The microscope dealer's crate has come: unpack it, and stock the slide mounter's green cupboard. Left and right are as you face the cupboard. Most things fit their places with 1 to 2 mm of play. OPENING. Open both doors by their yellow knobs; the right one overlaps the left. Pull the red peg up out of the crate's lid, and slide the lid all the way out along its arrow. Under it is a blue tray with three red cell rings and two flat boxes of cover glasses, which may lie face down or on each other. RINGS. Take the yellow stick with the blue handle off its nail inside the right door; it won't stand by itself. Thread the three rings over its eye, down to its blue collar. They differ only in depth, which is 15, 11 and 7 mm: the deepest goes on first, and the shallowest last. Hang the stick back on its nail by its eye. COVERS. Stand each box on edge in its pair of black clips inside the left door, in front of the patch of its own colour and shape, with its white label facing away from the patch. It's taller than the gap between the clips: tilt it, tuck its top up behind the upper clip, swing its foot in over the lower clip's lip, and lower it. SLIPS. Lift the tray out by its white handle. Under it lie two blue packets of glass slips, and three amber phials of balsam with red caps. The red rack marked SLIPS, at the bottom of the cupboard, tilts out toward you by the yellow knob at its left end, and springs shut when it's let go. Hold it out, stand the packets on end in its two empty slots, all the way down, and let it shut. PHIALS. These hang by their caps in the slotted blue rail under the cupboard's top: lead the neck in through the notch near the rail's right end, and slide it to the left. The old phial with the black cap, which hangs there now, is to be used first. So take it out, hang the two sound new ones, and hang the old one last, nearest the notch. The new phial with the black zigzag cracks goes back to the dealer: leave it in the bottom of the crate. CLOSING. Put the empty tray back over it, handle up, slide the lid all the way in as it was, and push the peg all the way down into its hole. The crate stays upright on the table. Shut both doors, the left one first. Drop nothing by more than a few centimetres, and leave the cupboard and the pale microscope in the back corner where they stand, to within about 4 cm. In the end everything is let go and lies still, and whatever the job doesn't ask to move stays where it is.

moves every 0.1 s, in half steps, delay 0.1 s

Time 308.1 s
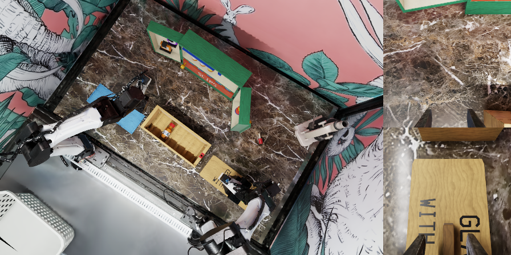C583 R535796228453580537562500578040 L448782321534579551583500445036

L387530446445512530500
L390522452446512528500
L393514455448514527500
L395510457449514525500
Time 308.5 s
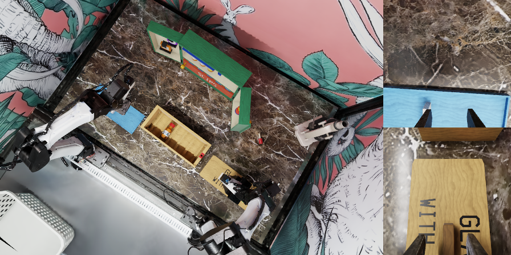C583 R535796228453580537562500578040 L425790314514596525585501447036

L429526469460516517500
L460544477472516508500
L496542490487516499500
L511536500496512493500
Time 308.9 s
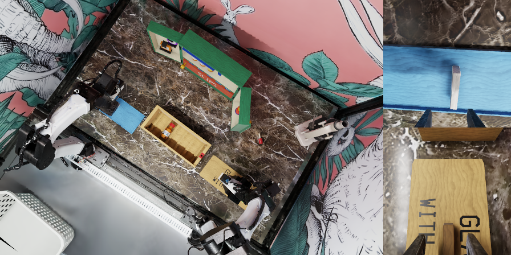C583 R535796228453580537562500578040 L409797308499600502584502445036

L523514517503508489500
L527502524507506487500
L525498523507504487500
L524496521507504487500
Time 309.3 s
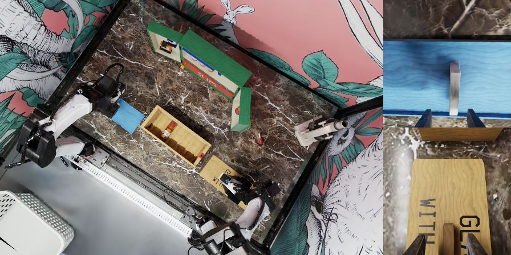C583 R535796228453580537562500578040 L409799307499600501583501444036

L524496518504504487500
L523496517504504487500
L518496516504504490500
L516496513504502493500
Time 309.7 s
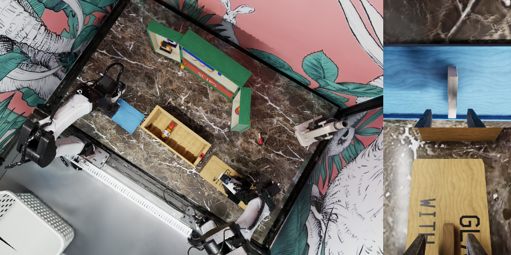C583 R535796228453580537562500578040 L410799308501600501582500443036

L510496510
L507496507
L504496504
L501496504
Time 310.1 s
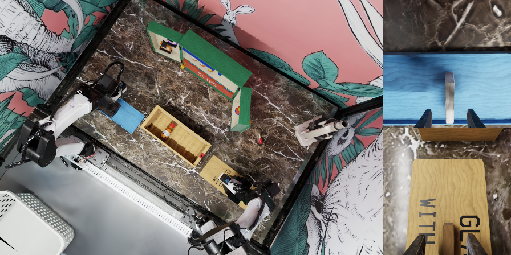C583 R535796228453580537562500578040 L412799309504600503582498442036

hold
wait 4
L499510499
L500518497
L499524496
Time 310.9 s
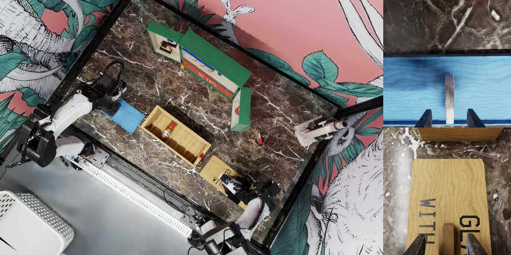C583 R535796228453580537562500578040 L412799310504600503582498442036

L496528493
L494530492
L496528493
L496528493
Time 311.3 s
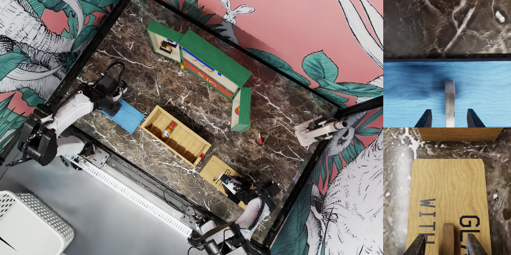C583 R535796228453580537562500578040 L412802310505600503582498442036

L496526493
L494520492
L496514493
L494510492499500501492
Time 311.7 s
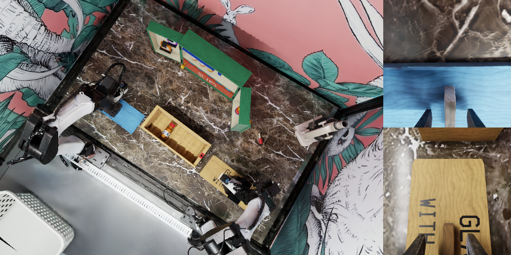C583 R535796228453580537562500578040 L412804310505600504582498442036

L494510492499500501492
L494510489499500501484
L494510489497500503484
L494508492499500501485
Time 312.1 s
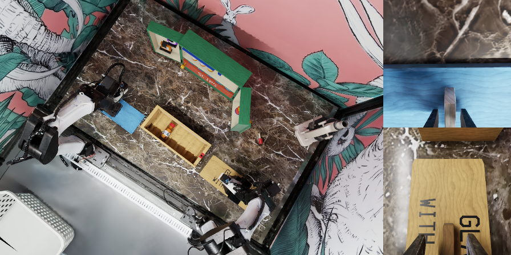C583 R535796228453580537562500578040 L412805309505600503582498442015

L497504497499500501489
L497502497500500500492
L499502496500500500493
L500502497500500500495
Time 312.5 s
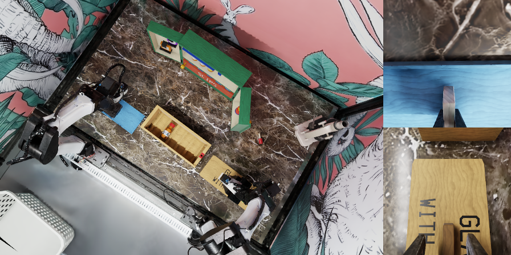C583 R535796228453580537562500578040 L412805309505600503582498442009

L499502496499500501495
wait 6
L499456499
L499410499
L507368499
L518344501506500494492
L537380480
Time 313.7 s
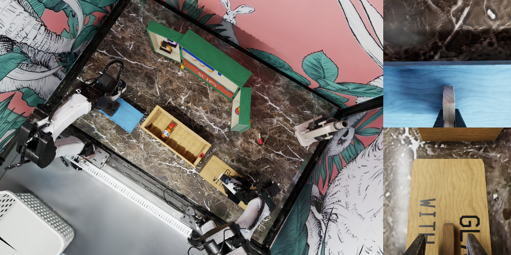C583 R535796228453580537562500578040 L413793310505600504581498442009

L550422459497498500492
L559450452496496501492
L567460462500492497492
L576464472504490493492
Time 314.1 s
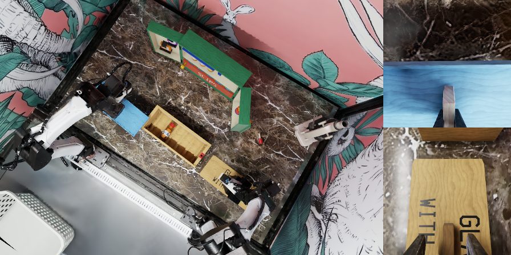C583 R535796228453580537562500578040 L423782303506600503579497438009

L582468475506488492492
L559472489506488494492
L561470493507488493492
L568470492508488492492
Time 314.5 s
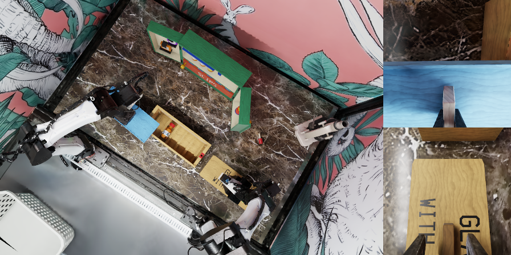C583 R535796228453580537562500578040 L433780298507600503579496439009

L585468483510492490492
L566470490508492492492
L566470493510490490492
L574468492510490490492
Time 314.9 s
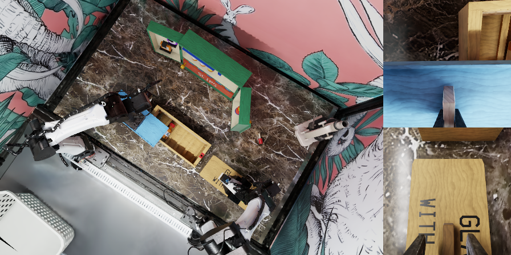C583 R535796228453580537562500578040 L442779294508600504579496439009

L589466485511492489492
L568470489510494490492
L565472492510492490492
L572468490510492490492
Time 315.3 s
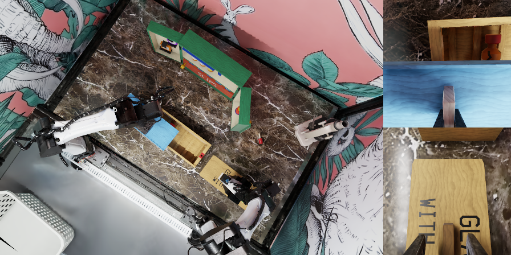C583 R535796228453580537562500578040 L453777289509599506579496439009

L591466486510492490492
L569470487507494490492
L565472489507494490492
L568470486508494492492
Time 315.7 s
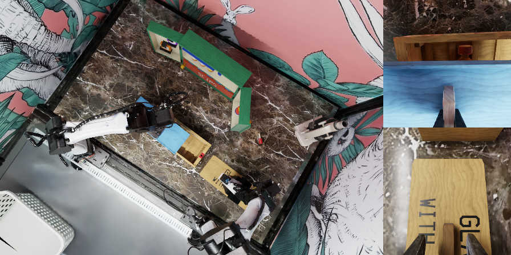C583 R535796228453580537562500578040 L464776286512599507579495439009

L589466482510494490492
L568470486507496490492
L561472487508494492492
L557472489508494492492
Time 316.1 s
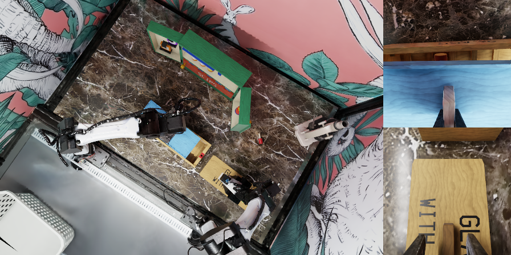C583 R535796228453580537562500578040 L474774281514599509579494439009

L565470489508494492492
L559474486508496492492
L544476493507496493492
L530484499507494496492
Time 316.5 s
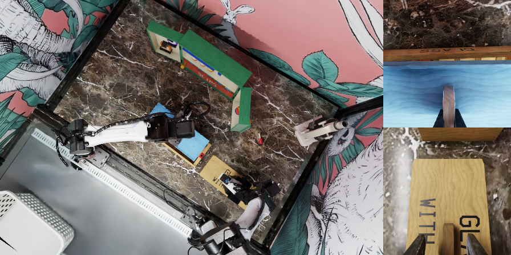C583 R535796228453580537562500578040 L483773278516598511580494440009

L521492499507496496492
L520496497506496494492
L520498497507498493492
L517498500506498494492
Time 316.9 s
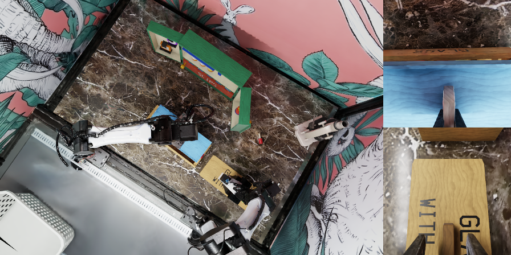C583 R535796228453580537562500578040 L485773277515598511580494441009

L513502504506498494492
L508504506506498494492
L506506506506498494492
L508496506506498494492
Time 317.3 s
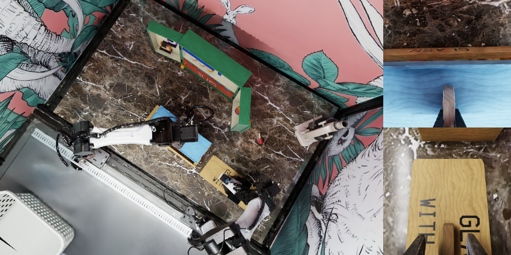C583 R535796228453580537562500578040 L484777276514598512580496441009

L513486507506498492492
L516480507506498489492
L514480506507498490492
L513480507506498492492
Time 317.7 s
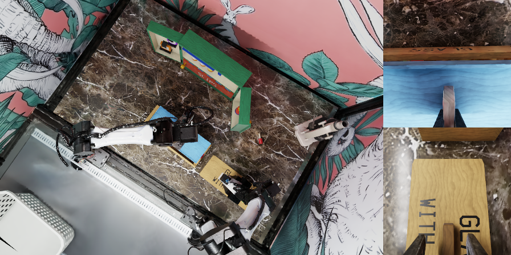C583 R535796228453580537562500578040 L484778276514598512580496441009

L513478507506498492492
L511478506504498490492
L510478504503498492492
L510480501501498493492
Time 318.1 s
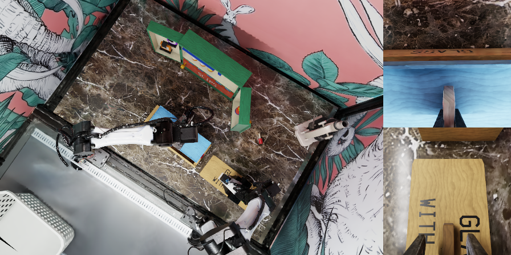C583 R535796228453580537562500578040 L485778277515598513581496441009

L507482501501500493492
L503486500
L500494500
hold
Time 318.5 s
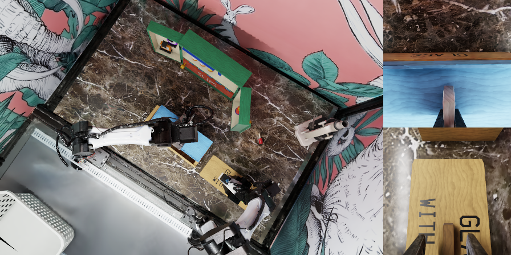C583 R535796228453580537562500578040 L486775277518597514581493442009

L499506499
L499506499
L499506499
L497506500
L497506500
L497506500
L497506500
L497506500
L497504500
hold
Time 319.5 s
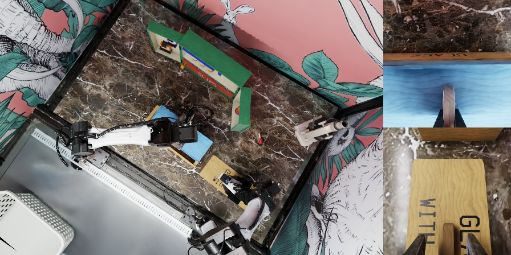C583 R535796228453580537562500578040 L486775277518597514581493441009

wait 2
L496510499
L493518499
L492520497
L497506497500500500492
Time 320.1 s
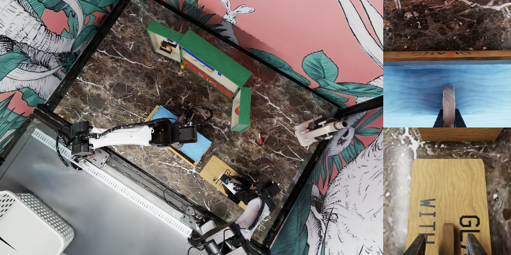C583 R535796228453580537562500578040 L484778277516598514581495441009

L501498499
L501498499
L497504497
L494506497
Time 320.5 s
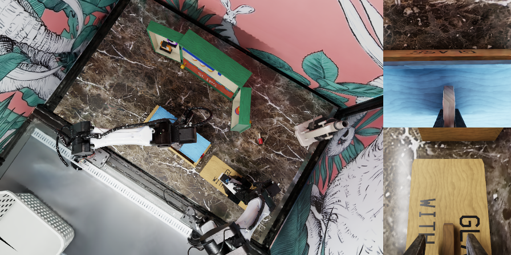C583 R535796228453580537562500578040 L484780277515598514581496441009

hold
L504490499500500494492
L507486499500500494492
L504486499
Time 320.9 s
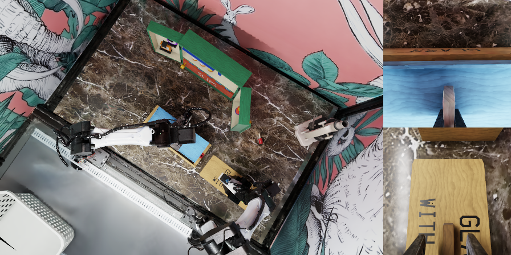C583 R535796228453580537562500578040 L483782277515598514581496441009

L503486497
L503486497
L504488499
L504492499
L503496500
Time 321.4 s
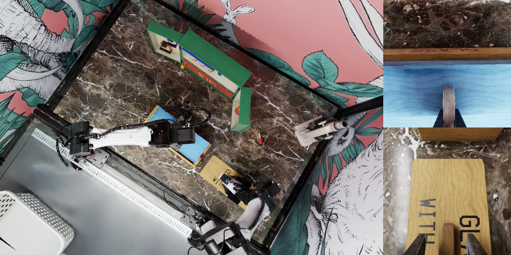C583 R535796228453580537562500578040 L483781276516598514581495441009

L503496500
L503496500
L503496500
L503496500
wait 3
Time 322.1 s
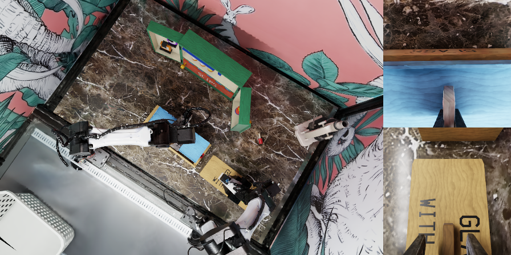C583 R535796228453580537562500578040 L483780276517598514581495441009

hold
L494512500
L492522500
L486526500
L479528501
L479526501
L479524501
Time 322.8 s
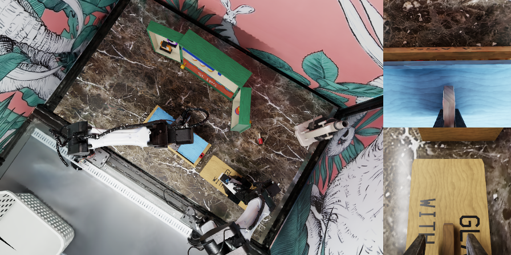C583 R535796228453580537562500578040 L481783276517598514581495441009

L484522501
L484528501503500506492
L484534501503502511492
L482538501504502513492
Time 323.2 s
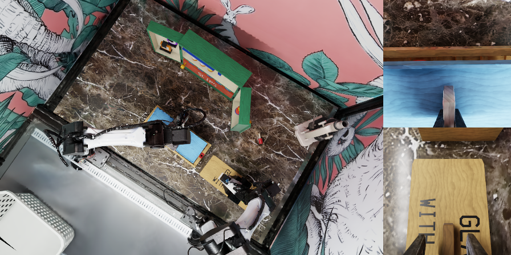C583 R535796228453580537562500578039 L481782276520597514580492441009

L483542506499502518492
L484546507493500521492
L484552507489502525492
L487550504483502525492
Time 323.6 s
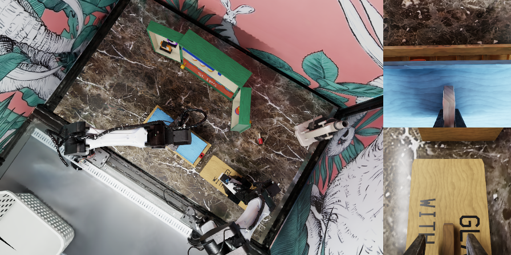C583 R535796228453580537562500578039 L481784276518598513580494441009

L489546506482502527492
L489544503480502525492
L490546499484502521492
L492550497489504517492
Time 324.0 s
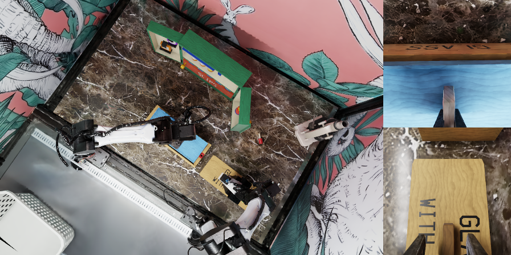C583 R535796228453580537562500578039 L481786277511599508581496442009

L492552497490504516492
L494556497491504514492
L497560497491504514492
L501564496491504514492
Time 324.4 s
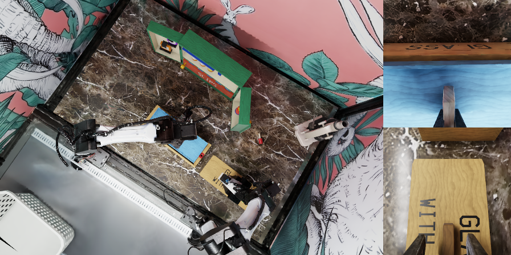C583 R535796228453580537562500578039 L482786277509599507581497442009

L501562496493504513492
L501562496492504511492
L500562497492504511492
L500562497492502511492
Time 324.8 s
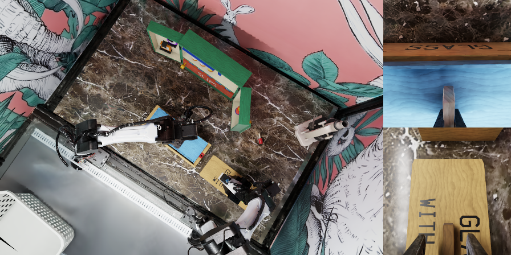C583 R535796228453580537562500578039 L482787277508599507581498442009

L500562497492504511492
L500562497492504511492
L500562497492504511492
L500562497492504511492
L500562497492504511492
L500560497492504511492
L500562497492504511492
L500562497492504511492
L500562497492504511492
L500500500500500500492
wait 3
L500490503
L499476501
L499466499
L492464497
L484464499497500506492
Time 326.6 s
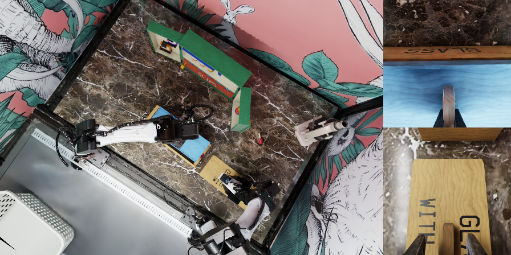C583 R535796228453580537562500578039 L484782277511599507581495442009

L483462500499500507492
L508452497493500504492
L533440496487500504492
L523472494487500507492
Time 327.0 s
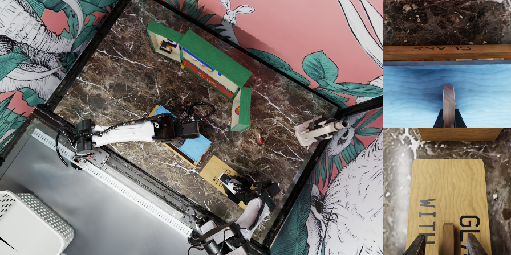C583 R535796228453580537562500578039 L486773277514599506581493442009

L494522494490500516492
L462558493493502524492
L465560496494502520492
L477542497496502513492
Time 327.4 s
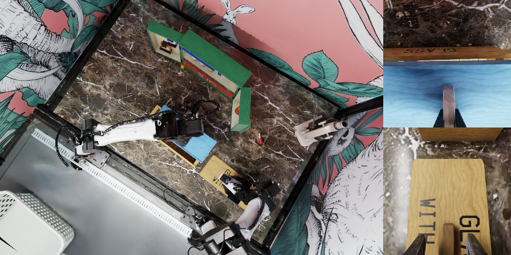C583 R535796228453580537562500578039 L488770276513599503581491442009

L487530499497502506492
L492522500
L490520501
L490514501
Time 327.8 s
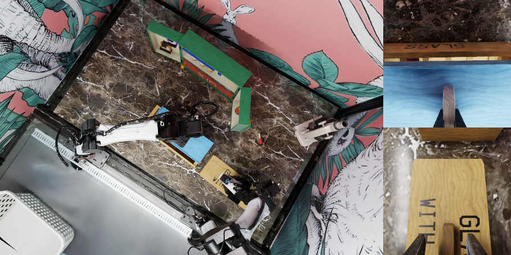C583 R535796228453580537562500578039 L486775276510600502581494442009

L494506503
L493506501
L493506501
L493508501
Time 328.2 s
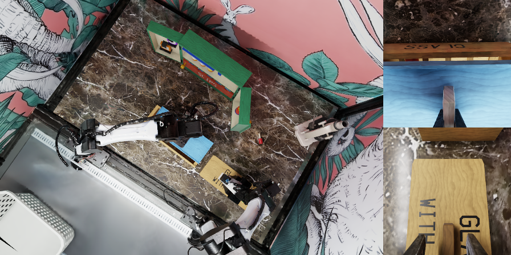C583 R535796228453580537562500578039 L486775276510599502581493442009

L493506501
L494504500
hold
hold
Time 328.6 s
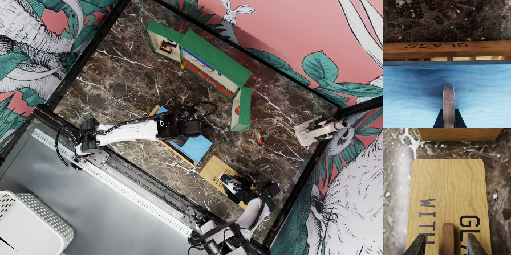C583 R535796228453580537562500578039 L485776276509600502581494441009

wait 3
L496508499
L492514497
L490516496
L494514497
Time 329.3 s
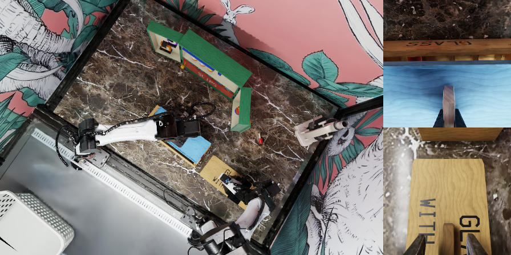C583 R535796228453580537562500578039 L484777276508600501581494441009

L499512499
L499512499
L499512499
L501508499
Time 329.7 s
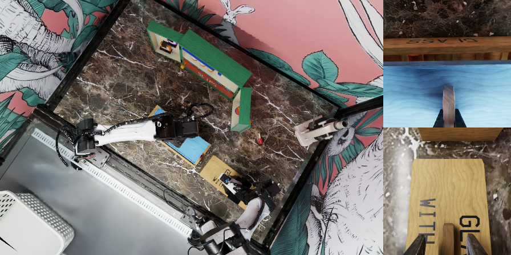C583 R535796228453580537562500578039 L482780276508600501581494441009

L503504500
L504500499
hold
hold
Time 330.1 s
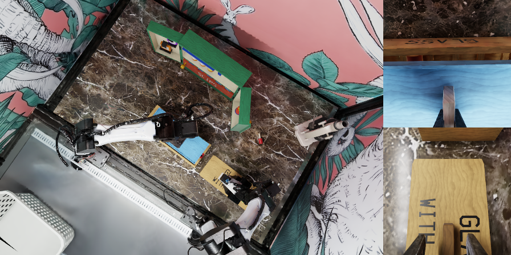C583 R535796228453580537562500578039 L482780276509600502581493441009

hold
L496512499501502499492
L492524500
L487526501
L490520501
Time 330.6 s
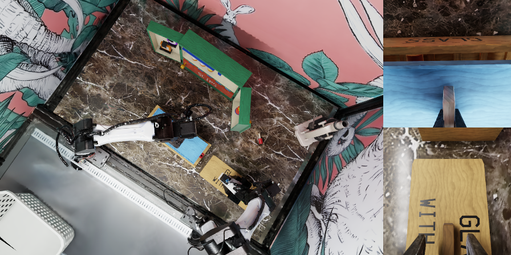C583 R535796228453580537562500578039 L480783275508600501581494441009

L493514501
L492510503
L494510503501502499492
L496516501503502503492
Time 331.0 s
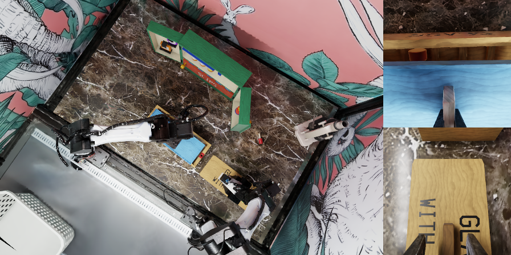C583 R535796228453580537562500578039 L478784275511599502580492441009

L497520503504502507492
L496524501506502508492
L497530506500502511492
L497536508494500517492
L499540507489502520492
L500544506484502524492
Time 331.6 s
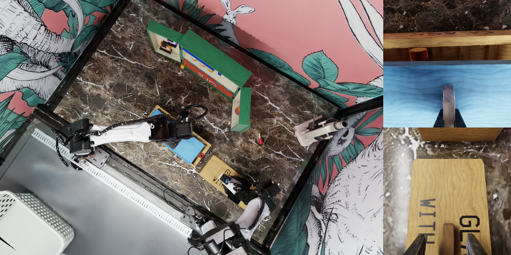C583 R535796228453580537562500578039 L478784275509600501580493440009

L500546506483502523492
L500548503480502523492
L501552496482502518492
L504554493484502516492
